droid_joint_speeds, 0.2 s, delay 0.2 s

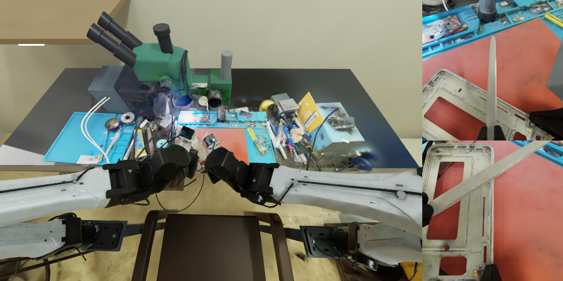R joints 66 108 62 -2 21 24, 248 6 42, 58 43 -70, 56 -83 -4, 1. L joints -62 92 49 -1 -25 -26, 257 67 83, 68 -38 -62, -45 -89 5, 8. Camera 53 -2 541, 48 2 -87, 2 -100 -1

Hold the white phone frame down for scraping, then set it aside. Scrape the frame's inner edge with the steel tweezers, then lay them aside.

[-0.01, 0.00, -0.01, 0.01, -0.01, -0.05, 1.00, 0.00, 0.00, 0.00, 0.00, 0.00, 0.00, 1.00]
